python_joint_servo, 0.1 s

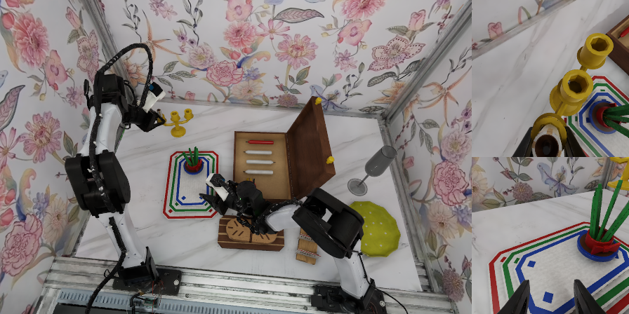R joints 54 122 55 53 -14 -2, 281 161 84, 36 90 -25, 93 -37 -2, 41. L joints 16 115 105 -54 34 44, 484 349 193, 52 -43 -74, -60 -80 4, 27. Camera -101 41 899, 54 4 -84, 9 -100 2
right.servo_j([0.944, 2.123, 0.962, 0.917, -0.237, -0.034])
right.gripper.move(0.041)
left.servo_j([0.280, 2.007, 1.839, -0.942, 0.594, 0.766])
left.gripper.move(0.027)

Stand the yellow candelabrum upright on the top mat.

right.servo_j([0.938, 2.072, 0.959, 0.908, -0.277, -0.044])
right.gripper.move(0.040)
left.servo_j([0.252, 1.787, 1.750, -0.971, 0.496, 0.630])
left.gripper.move(0.014)
